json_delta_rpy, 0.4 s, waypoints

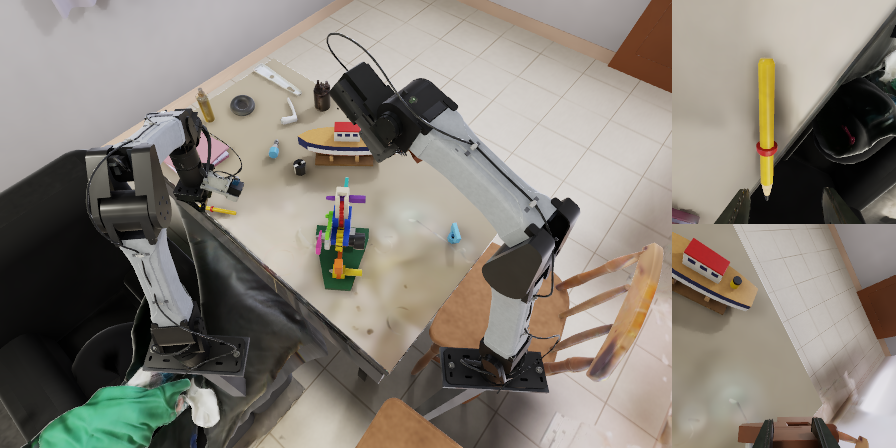R 358 -86 324, 73 -22 -64, 27 -77 58, 23. L 354 363 58, -5 2 -100, -99 9 6, 43. Camera -189 0 857, 53 3 -85, 5 -100 -1

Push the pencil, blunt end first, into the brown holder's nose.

{"right": {"position": {"x": -37.2, "y": 38.0, "z": 9.2}, "rotation": {"roll": -2.4, "pitch": 6.7, "yaw": 19.6}, "grip": 0.00}, "left": {"position": {"x": 13.6, "y": 17.3, "z": 2.2}, "rotation": {"roll": 1.7, "pitch": -3.4, "yaw": -2.5}}}
